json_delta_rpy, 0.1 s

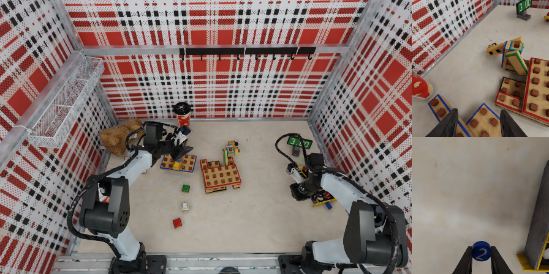R 256 -323 60, 18 5 -98, 30 -95 1, 22. L 434 134 181, 51 -69 -51, -84 -52 -15, 47. Camera -122 57 899, 64 0 -77, -1 -100 -1

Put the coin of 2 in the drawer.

{"right": {"position": {"x": 1.9, "y": -9.6, "z": 6.0}, "rotation": {"roll": 0.0, "pitch": 0.1, "yaw": -3.7}, "grip": 0.10}, "left": {"grip": 0.52}}
